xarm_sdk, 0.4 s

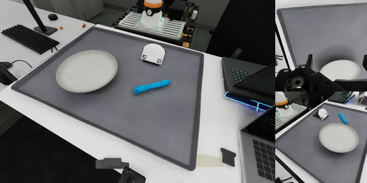R 288 -139 316, 27 3 -96, 3 100 4, 88. Camera 900 302 416, -51 -23 -83, -43 90 2
arm.set_servo_cartesian([288.5, -138.5, 315.7, 177.6, 15.6, 177.6])
arm.set_gripper_position(850)

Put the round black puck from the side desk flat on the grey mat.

arm.set_servo_cartesian([288.3, -200.4, 294.5, 176.7, 19.3, 176.2])
